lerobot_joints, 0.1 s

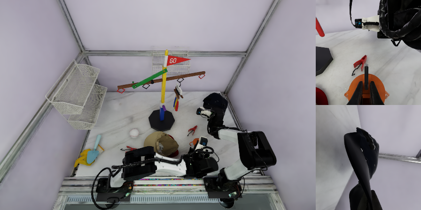R joints 5 91 37 35 27 -82, 435 -340 147, 88 -38 -30, 28 -9 95, 4. L joints -85 118 77 6 -62 -31, 188 -176 150, 91 -31 -27, -33 -95 -1, 11. Camera -130 74 885, 64 -2 -77, -1 -100 1
{"right_j1.pos": 5.0, "right_j2.pos": 90.6, "right_j3.pos": 37.1, "right_j4.pos": 34.5, "right_j5.pos": 27.2, "right_j6.pos": -81.9, "right_grip.pos": 4, "left_j1.pos": -84.6, "left_j2.pos": 118.2, "left_j3.pos": 77.2, "left_j4.pos": 6.1, "left_j5.pos": -62.2, "left_j6.pos": -30.9, "left_grip.pos": 12}

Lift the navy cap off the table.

{"right_j1.pos": 5.0, "right_j2.pos": 90.6, "right_j3.pos": 37.1, "right_j4.pos": 34.5, "right_j5.pos": 27.2, "right_j6.pos": -81.9, "right_grip.pos": 0, "left_j1.pos": -83.1, "left_j2.pos": 107.2, "left_j3.pos": 65.5, "left_j4.pos": 9.8, "left_j5.pos": -53.8, "left_j6.pos": -23.7, "left_grip.pos": 0}
